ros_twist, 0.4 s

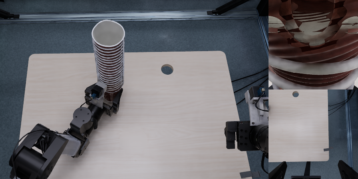R 272 -349 315, 47 1 -88, 2 -100 1, 95. L 529 4 73, 87 -49 2, -49 -87 1, 78. Camera -10 -19 1091, 46 -5 -89, -3 -100 4

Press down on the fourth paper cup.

right_twist: {linear: {x: 0.000, y: 0.000, z: 0.000}, angular: {x: 0.00, y: 0.00, z: 0.00}}
right_gripper: {position: 0.095}
left_twist: {linear: {x: -0.002, y: -0.003, z: -0.007}, angular: {x: 0.00, y: -0.01, z: 0.00}}
left_gripper: {position: 0.076}
